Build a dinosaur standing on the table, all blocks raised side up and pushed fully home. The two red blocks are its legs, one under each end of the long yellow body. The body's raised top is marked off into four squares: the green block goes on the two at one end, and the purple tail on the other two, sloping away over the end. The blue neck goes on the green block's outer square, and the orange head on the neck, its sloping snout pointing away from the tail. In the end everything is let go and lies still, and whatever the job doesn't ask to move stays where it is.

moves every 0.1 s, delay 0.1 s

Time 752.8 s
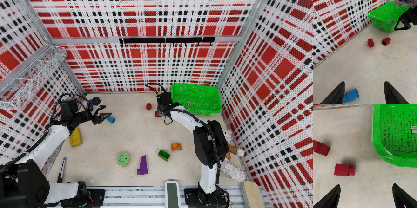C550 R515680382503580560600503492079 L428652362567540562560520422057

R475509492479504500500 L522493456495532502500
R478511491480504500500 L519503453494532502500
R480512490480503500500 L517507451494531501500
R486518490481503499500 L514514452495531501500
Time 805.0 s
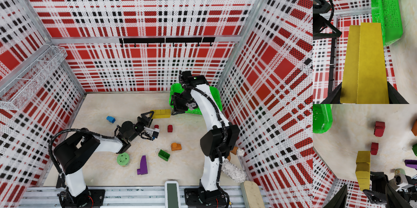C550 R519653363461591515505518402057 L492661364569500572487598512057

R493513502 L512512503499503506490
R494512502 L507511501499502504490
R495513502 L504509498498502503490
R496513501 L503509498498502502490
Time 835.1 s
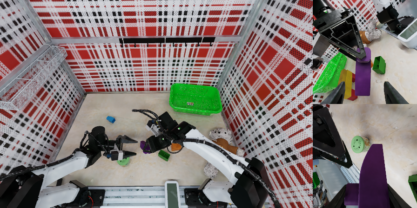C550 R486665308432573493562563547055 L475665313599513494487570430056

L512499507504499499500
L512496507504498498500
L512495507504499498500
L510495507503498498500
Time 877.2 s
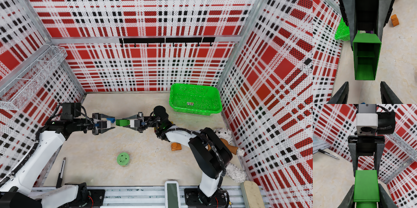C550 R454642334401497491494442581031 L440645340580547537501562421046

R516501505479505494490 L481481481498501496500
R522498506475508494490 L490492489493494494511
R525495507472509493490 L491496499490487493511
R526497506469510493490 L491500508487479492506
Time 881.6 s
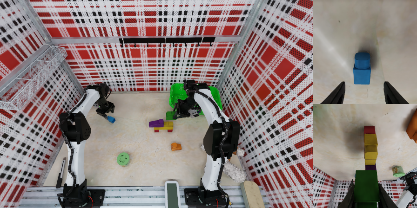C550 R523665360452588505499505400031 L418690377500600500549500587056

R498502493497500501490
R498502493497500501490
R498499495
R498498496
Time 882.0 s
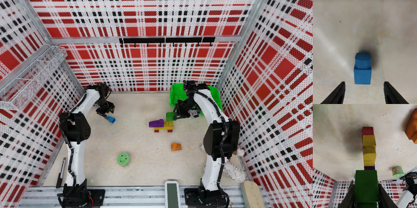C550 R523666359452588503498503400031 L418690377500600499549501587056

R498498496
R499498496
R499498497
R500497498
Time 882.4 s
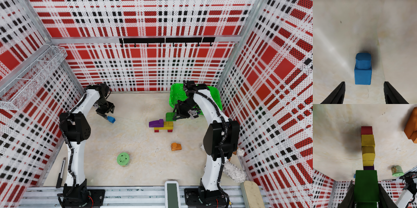C550 R523666359452588502499502400031 L417690377499600499549501587056

R500497499
R500497500
R500498500
R500498501
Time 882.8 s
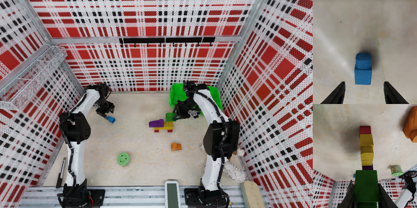C550 R523666358451587502499501400031 L417690377499600499549501587056

R500498501
R500498501
R500498501
R500498501
R500498501
R500498501
R500503500
R499508499502500500490
R498514498503499501490
R498517499503499501490
R497517502504499501490
R497514504504499501490
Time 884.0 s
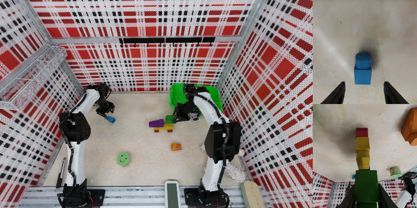C550 R523669356451587502499501400031 L417690377499600500549501587056

R497512505504499501490
R495509505504499501490
R494509505503499501490
R493507504
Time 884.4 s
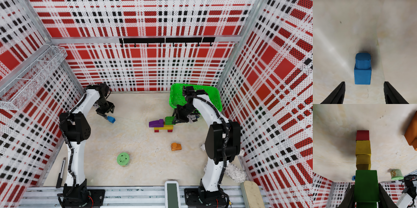C550 R522672356451587503499503400031 L417690377499600500549501587056

R492506503
R495505503
R497505502
R499504502
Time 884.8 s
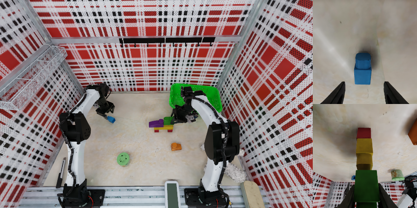C550 R520673357450587504500505400031 L417690377499600500549501587056

R500504502
R500504501
R500504501
R500504501
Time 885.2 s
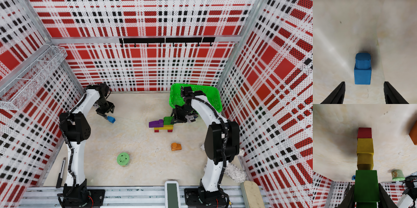C550 R520674357450587504500505400031 L417690377499600500549501587056

R500502501
hold
hold
hold
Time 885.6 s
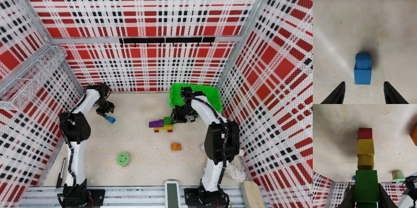C550 R520674357450587505500505400031 L417690377499600500549501587056

hold
R500502500
R500503500500500501490
R501504500
R501504501500500502490
R502503502500500503490
R502504503500500503490
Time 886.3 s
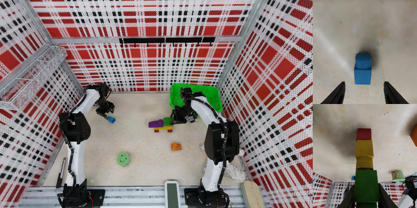C550 R519675357449586504500505400031 L417690377499600500549501587056

R501506502
R502508502
R502510502
R502511502
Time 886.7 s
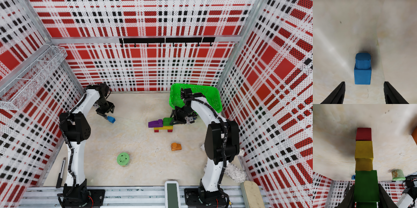C550 R519676357447585504500505400031 L417690377499600500549501587056

R502512502
R502513502
R502512503
R503513502
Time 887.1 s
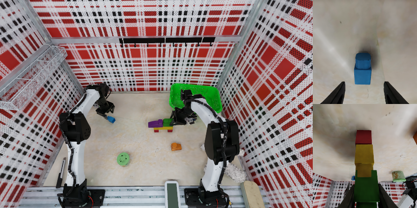C550 R519678356447585504500505400031 L417690377499600500549501587056

R503511502
R503509502
R502506502
R503506502
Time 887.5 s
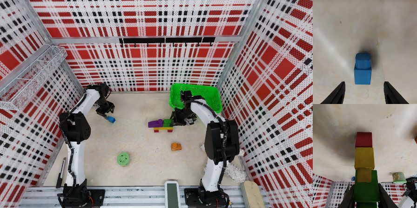C550 R519680357447585505500505400032 L417690377499600500549501587056

R503506502
R503506502
R502506501
R502506501
R501505500
R501503500
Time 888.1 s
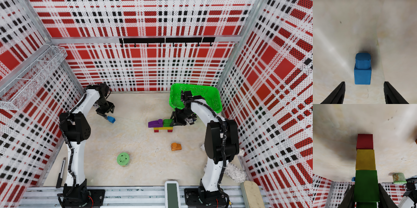C550 R519681357447585504500505400032 L417690377499600500549501587056

R500502500
R500502500
R500502500
R500502500
R500502500
R500502500
R500502500
R501502500
R501502500
R501502500 L499509498500501500500
L498516497
L497521496499502500500
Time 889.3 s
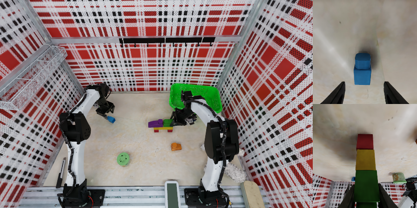C550 R519681357446584504500505400032 L417691377499600499549501587056

L497513498
L498507503503502500500
L498507502503501500500
L498508501
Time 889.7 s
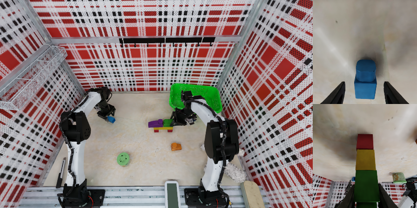C550 R519681357446584504500505400032 L417697376499600497550503586056

L498506501
L498503501
L498504501
L498505500
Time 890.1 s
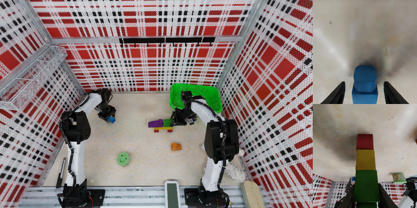C550 R519681357446584504500505400032 L417700376499600498551502586056

L498503500
L498501499501501500483
L498499499501501500483
L498498499501501500490
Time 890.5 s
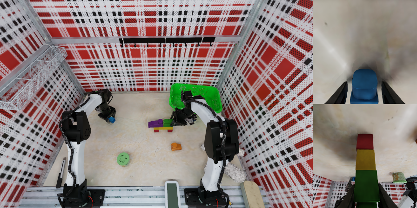C550 R519681357446584504500505400032 L417702376499600498551502586045

L498498498
L498498498
L498497499
L498495501501500500460
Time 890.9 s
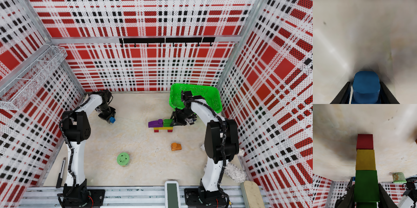C550 R519681357446584504500505400032 L417703375499600498551502586040

L498495501501500500460
L498495500501500500469
L498495500501499500469
L499495500501499500469
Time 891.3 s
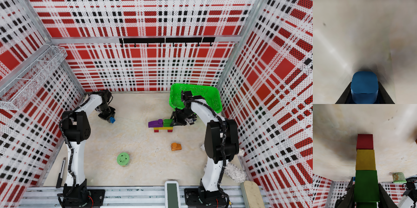C550 R519681357446584504500505400032 L417703375499600498552502586031

L500496501
hold
hold
hold
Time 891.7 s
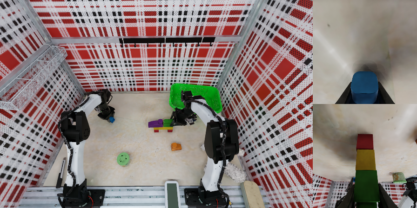C550 R519681357446584504500505400032 L417701376499600499551501586031

hold
R500500500500500500514 L500482502503500500490
R500499501500500500510 L500464504506500500490
R500496501501500500509 L500465504505500500490
R499487501503500501500 L500473504505500500490
R499473501507500502500 L500487502
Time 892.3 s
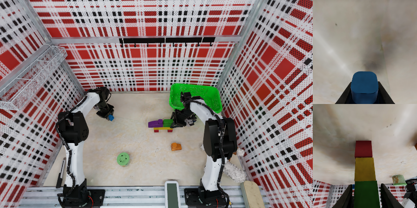C550 R520684357448586501500502400042 L417694376499600503551497586031

R499465501509500502500
R499463501509500502530 L500502498
R500460501509500503530 L500503498
R500459500508500503517 L500502499
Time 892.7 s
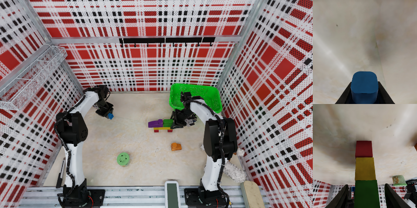C550 R520684357449586502500502400062 L417692377499600505551496586031

R500458500508499503500 L500502499
R503455500508499503500 L500502500
R506452499508500503500 L500502500
R510445498507500503500 L500502501
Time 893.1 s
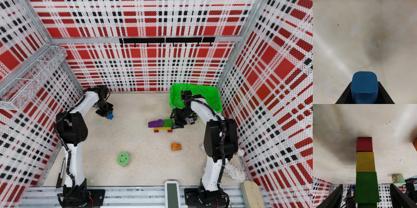C550 R520681357449586502501503400071 L417692377499600505551496586031

R513439496507500503500 L500502501
R513439497509497502500
R513442497511494502500 L500501501
R512452499518485501500 L512480499505503504490
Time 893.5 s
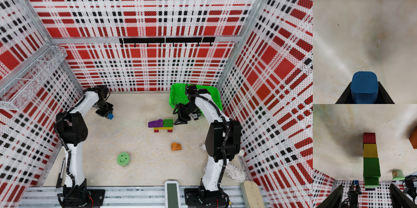C550 R525671360449586506501507400071 L417692377499600505551496586031

R511461502526477500500 L524458497511507508490
R512469504531471499500 L548444493521512513490
R512471507536467499500 L570434490529516517490
R514472509539465499500 L582438490535518519490
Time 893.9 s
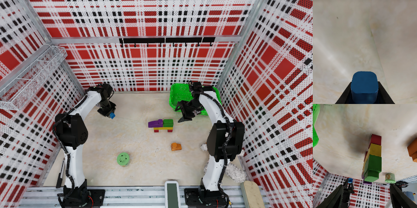C550 R529667361448585509520523405071 L425684373491599513559494581031

R514473509541464499500 L583447495538517519490
R513474508542464500500 L578459499538514520490
R512474508543463500500 L576462501539513520490
R511474507543463501500 L576461502540512520490
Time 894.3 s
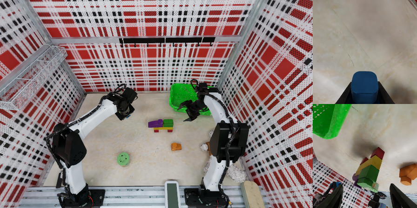C550 R535668364446583516549546426071 L454671366482586547580485559031

R511473507544462501500 L577457501542513519490
R510473504544462501500 L579456499542513518490
R509473502544463501500 L579462499540513520490
R507472500543465501500 L574472499536511520490
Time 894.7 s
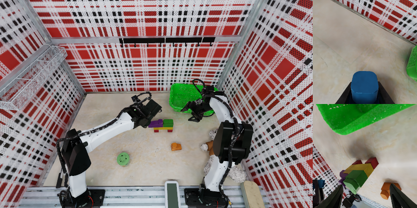C550 R541671364440578520568562462071 L481661363482559579592482535031

R506471499541467501500 L570477499533510519490
R504470499540469501500 L562475500530509515490
R503470498538470502500 L556473499528508512490
R503471496537471502500 L550478498525507510490
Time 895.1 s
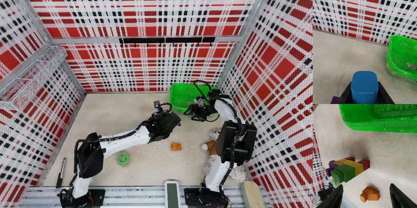C550 R546672364435572523574567502071 L503657362488530594599493515031

R502473494535472502500 L547487496523507510490
R502477490534472502500 L541498495520507509490
R501479488532472502500 L536504494518507509490
R500480487531472503500 L524510495514505506490
